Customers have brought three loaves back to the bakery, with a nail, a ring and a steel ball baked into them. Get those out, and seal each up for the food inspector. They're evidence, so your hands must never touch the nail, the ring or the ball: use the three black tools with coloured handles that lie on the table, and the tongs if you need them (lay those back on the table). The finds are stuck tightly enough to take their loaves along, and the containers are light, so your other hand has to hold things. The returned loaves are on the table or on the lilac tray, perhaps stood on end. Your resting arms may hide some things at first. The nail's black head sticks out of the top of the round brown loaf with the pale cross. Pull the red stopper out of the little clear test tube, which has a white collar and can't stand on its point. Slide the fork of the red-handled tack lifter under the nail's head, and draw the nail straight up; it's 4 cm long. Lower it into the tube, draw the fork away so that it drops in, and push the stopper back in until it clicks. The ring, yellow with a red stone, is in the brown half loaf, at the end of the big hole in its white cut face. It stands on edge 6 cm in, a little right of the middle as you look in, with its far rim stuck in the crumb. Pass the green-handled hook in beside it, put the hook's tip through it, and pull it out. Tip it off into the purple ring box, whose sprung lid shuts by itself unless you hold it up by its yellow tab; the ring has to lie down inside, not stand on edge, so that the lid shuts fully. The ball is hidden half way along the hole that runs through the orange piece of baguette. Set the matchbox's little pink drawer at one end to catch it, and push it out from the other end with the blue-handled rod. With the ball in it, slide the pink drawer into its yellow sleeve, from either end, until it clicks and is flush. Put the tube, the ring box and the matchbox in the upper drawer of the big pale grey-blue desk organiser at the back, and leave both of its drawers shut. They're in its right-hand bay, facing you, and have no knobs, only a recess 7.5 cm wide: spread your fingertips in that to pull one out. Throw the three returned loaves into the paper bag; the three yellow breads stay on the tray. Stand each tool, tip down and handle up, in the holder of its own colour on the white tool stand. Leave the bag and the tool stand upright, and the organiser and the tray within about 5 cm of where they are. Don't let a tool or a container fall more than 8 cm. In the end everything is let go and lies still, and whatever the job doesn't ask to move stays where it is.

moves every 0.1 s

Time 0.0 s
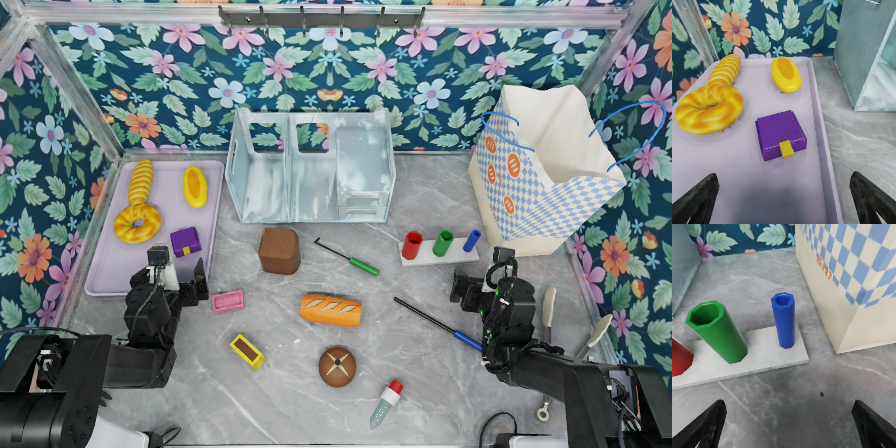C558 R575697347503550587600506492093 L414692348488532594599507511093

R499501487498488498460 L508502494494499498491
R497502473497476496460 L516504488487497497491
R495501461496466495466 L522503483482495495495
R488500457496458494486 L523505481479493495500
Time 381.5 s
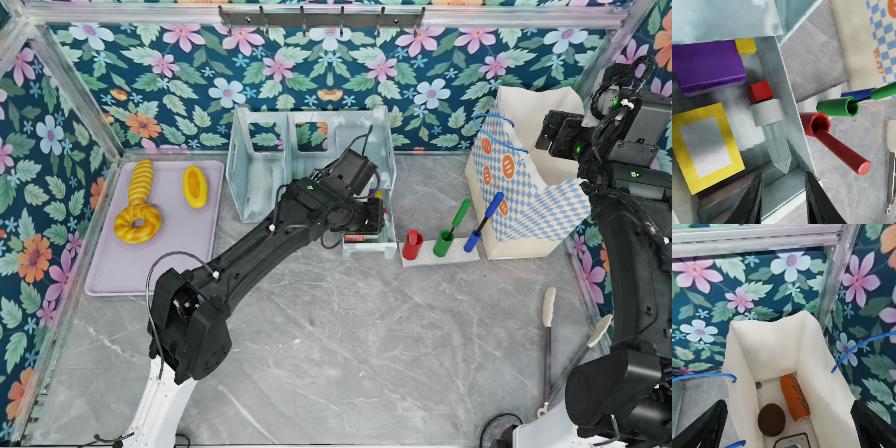C558 R601624385520541589598499478092 L518674363550580534586456475030

R467509467494497502500 L470482487497498505500
R465507465494498502500 L463488484496497507500
R466504462495498502500 L458494483496496509500
R466505460494499502500 L455499481495496510500
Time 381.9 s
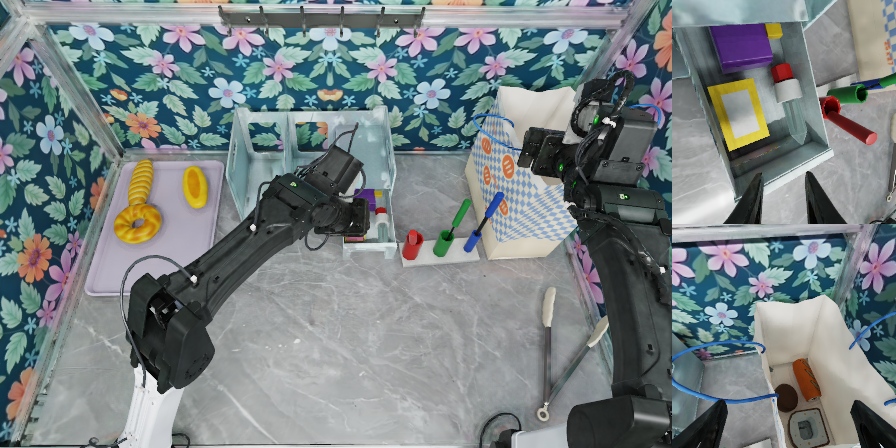C558 R589624375515544589599499484092 L508671358545584531589460479030

R476507469494500502500 L464499486497497509500
R476509470494500502500 L463500487497496510500
R475513469493500502500 L459503486496496511500
R468515463491499502500 L452506482495495513500
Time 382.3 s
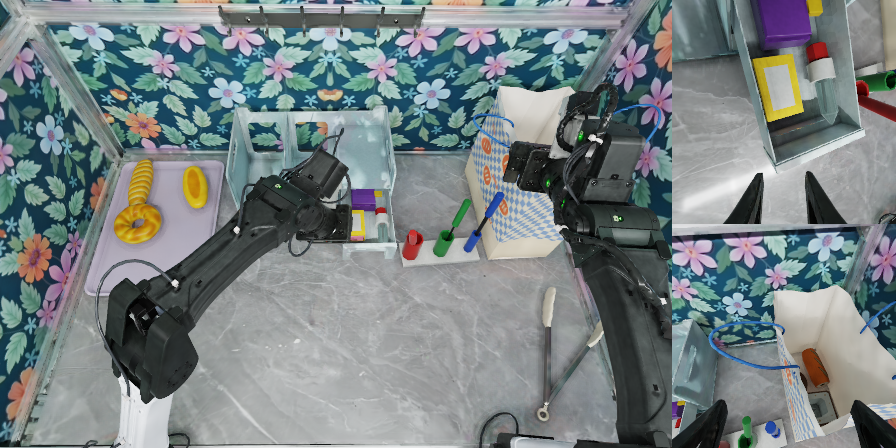C558 R580623367512546588599499487092 L499672354537588529593466484030

R476510469493500501500 L459503486496495511500
R477510469494500501500 L458502485496495511500
R477514468493501501500 L457503484496495511500
R470519465491499501500 L450506480495495513500
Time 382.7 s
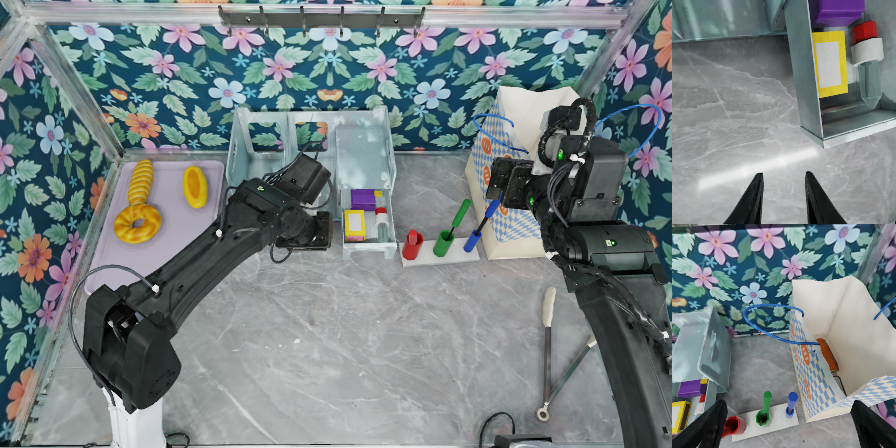C558 R571623358509548587600500490092 L488674350528592527596474489030

R479515472492500501500 L459503484496496511500
R482519475493501501500 L459503484496496512500
R480525478492502500500 L457505483495496512500
R472531477491501500500 L449508478493495514500
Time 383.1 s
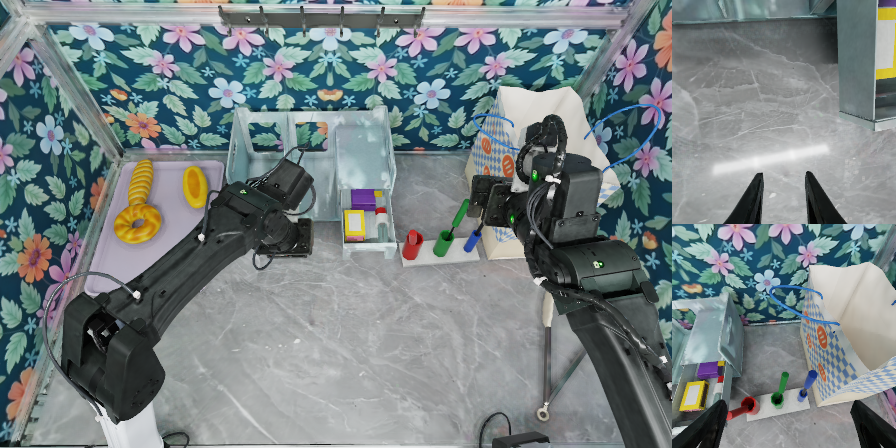C558 R564625353506550586600500493092 L479675347521595525598481493030

R480524481493501500500 L458505482495495512500
R484527485494502500500 L458504482495495512500
R483531487495503500500 L457505481495496513500
R475537489495502500500 L449507477493495515500
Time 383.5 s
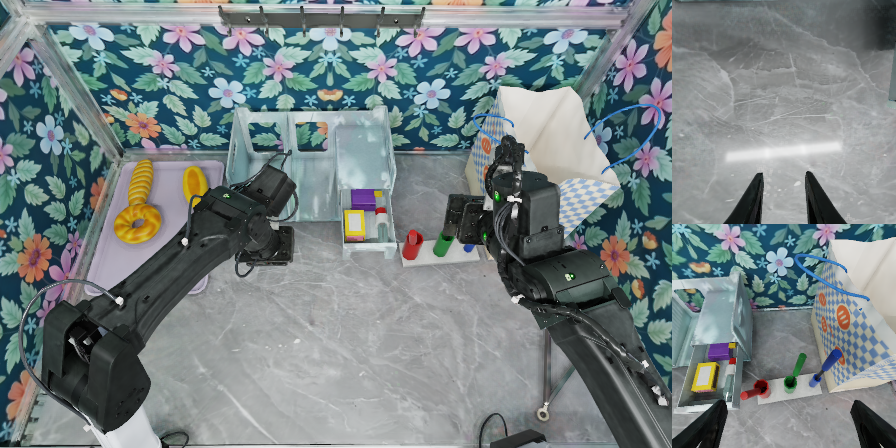C558 R554634348503556583600500496092 L467677343510597522600490499030

R480527492497502500500 L457505481494496513500
R483524495498502500500 L471502486495497509500
R481526497 L484500489497499506500
R474535496498501500500 L488501490497499505500
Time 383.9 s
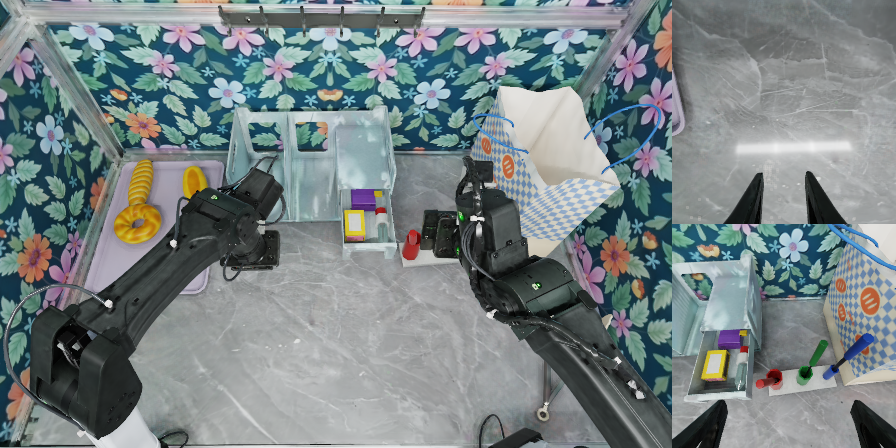C558 R546641346501557582600500499092 L460678341504598520600496502030

R480530497497502500500 L489500491497499505500
R481530499497502500500 L489500491497499505500
R479531499498502500500 L491499492498500504500
R473538497497501500500 L493499495498500503500
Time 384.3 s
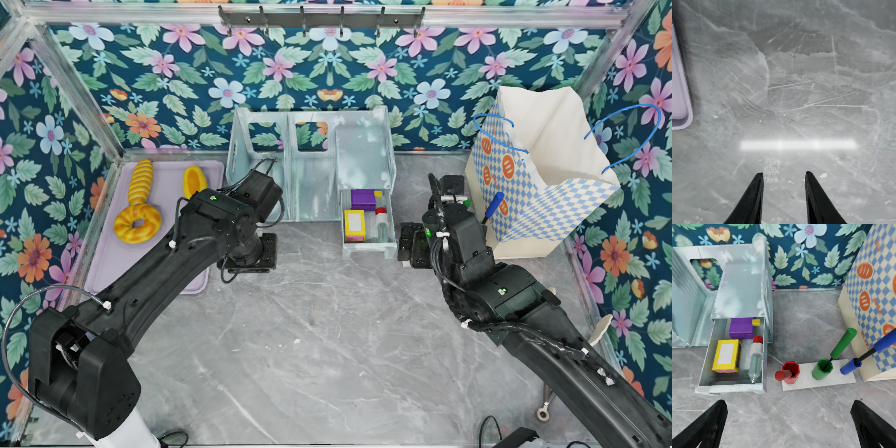C558 R538649345499559581600501501092 L458678339501598518600499502030

R479533497497502499500 L496500497
R480531498497502499500 L498501499
R479531498498502499500
R474537496497501499500
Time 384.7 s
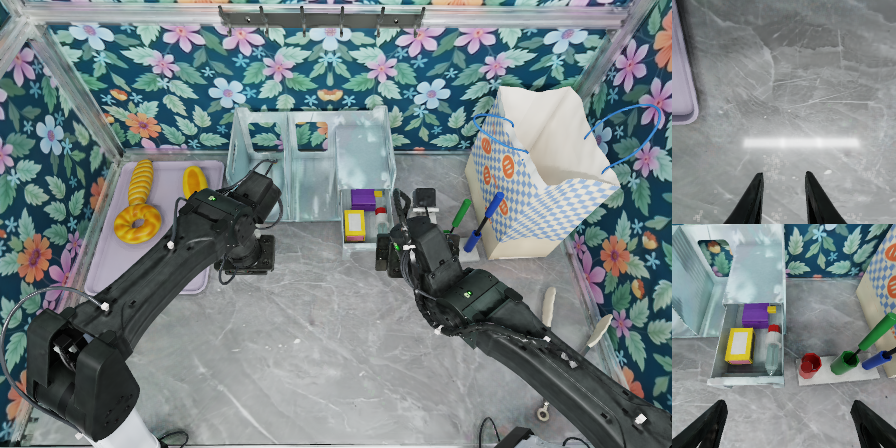C558 R529658345497561579600501503092 L457678338499599517600500502030

R481533496497502499500 L501501502
R482534496497502499500 L501501502
R482533497498502499500 L501500502
R478537496498501499500 L501500502
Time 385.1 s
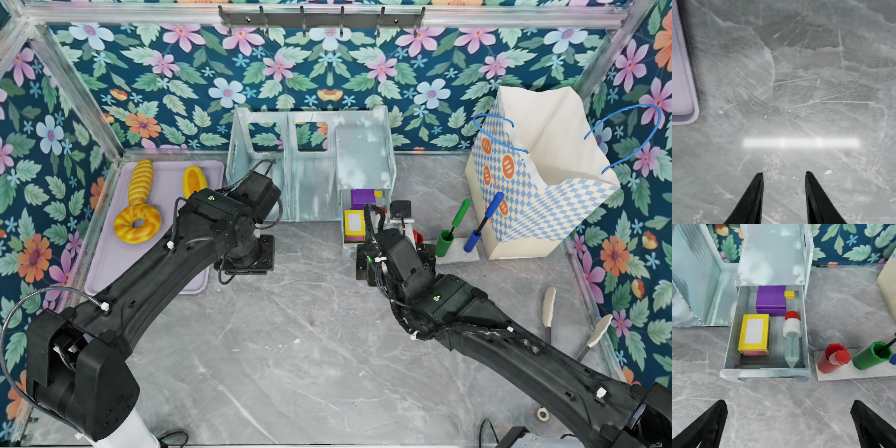C558 R521666344495563578600502505092 L457678338499599517600500502030

R482541497497501498500 L502500502
R488538498498502498500 L502500502
R493532499499503498500 L502500501
R495525498499502498500 L501501501
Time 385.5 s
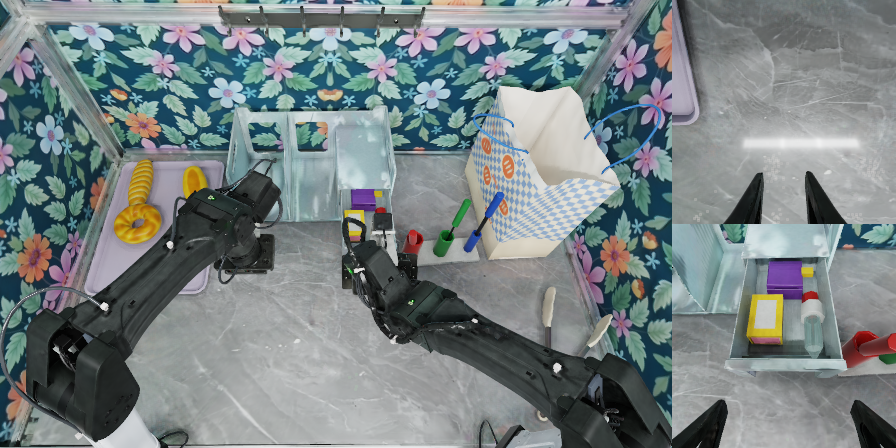C558 R516676344494564576600502506092 L457677338499599517600500502030

R498522498
R501522498500502498500
R503523498499502497500
R504522497499502497500
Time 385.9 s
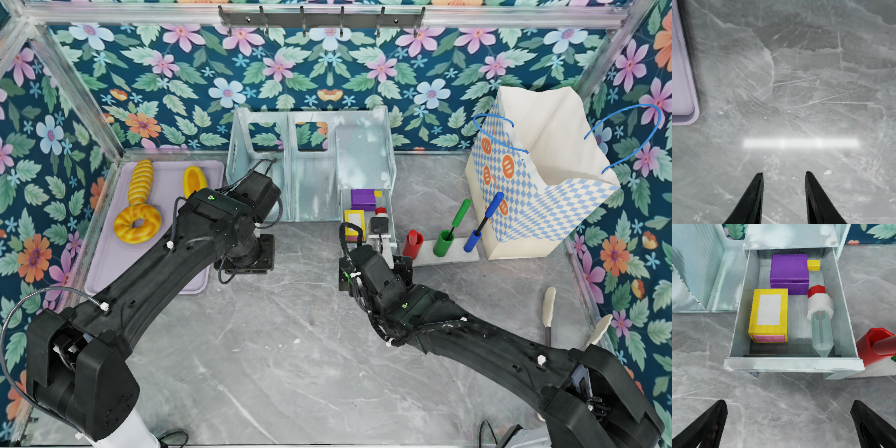C558 R514680345493564577600503506092 L457678338499599517600500502030

R504520497499502497500
R505519497499502496500
R505520497498502496500
R505519497498502496500
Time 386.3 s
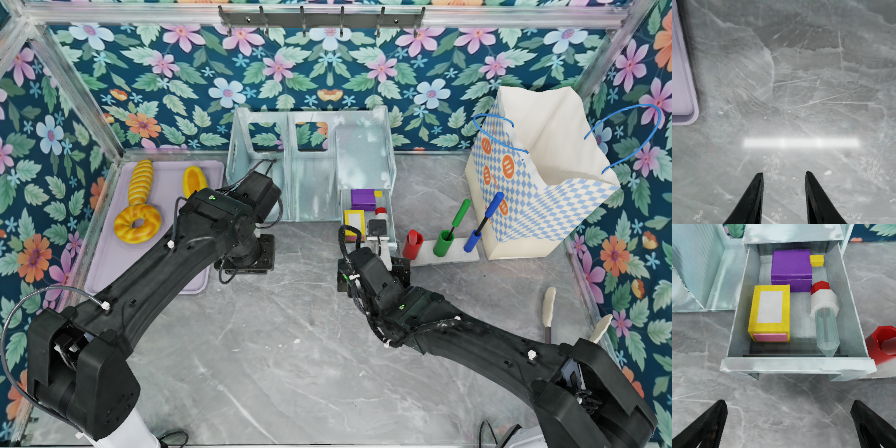C558 R514682346493563577600504506092 L457678338499599517600500502030

R506517496498502496500
R507515496498502496500
R507513495498502496500
R507513495497502495500
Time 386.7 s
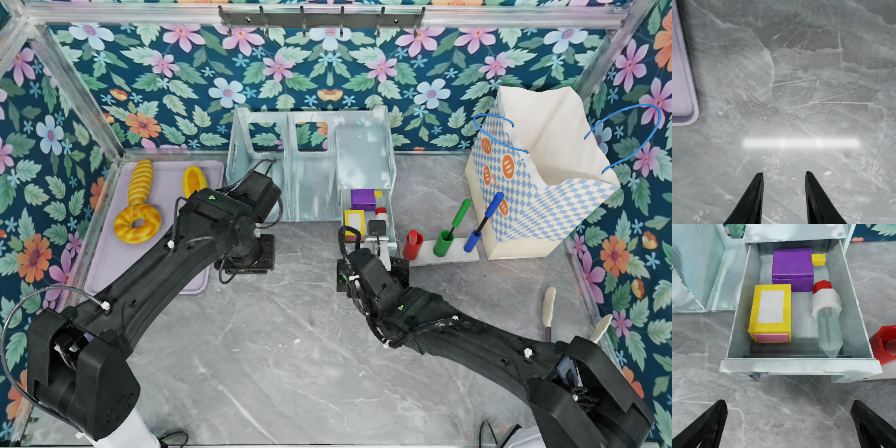C558 R513683346492563578600505506092 L457678338499599517600500502030

R507514494497502495500
R508514494497502495500
R507513494497502495500
R506509495498502496500
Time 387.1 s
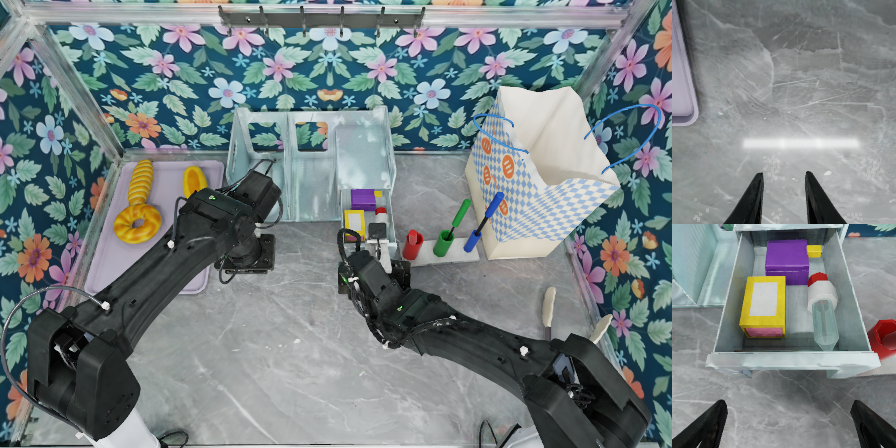C558 R515685345495564577600502505092 L457678339499599517600500502030

R503505497
R502503497
R501502498
hold
